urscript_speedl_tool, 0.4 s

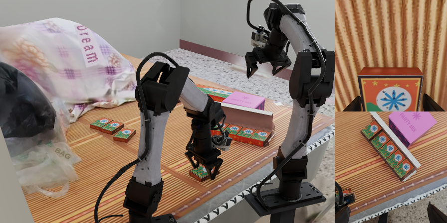R 310 485 1368, -16 89 43, 94 1 33, 92. L 119 770 1217, 10 99 8, 61 0 -79, 71. Camera 783, 0 42 91, 100 0 0

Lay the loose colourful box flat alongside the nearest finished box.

speedl(in_tool([0.000, 0.000, 0.000, 0.00, 0.00, 0.00]), a=5) # right
rq_move(0) # right
speedl(in_tool([0.001, 0.000, 0.000, 0.00, 0.00, 0.00]), a=5) # left
rq_move(105) # left
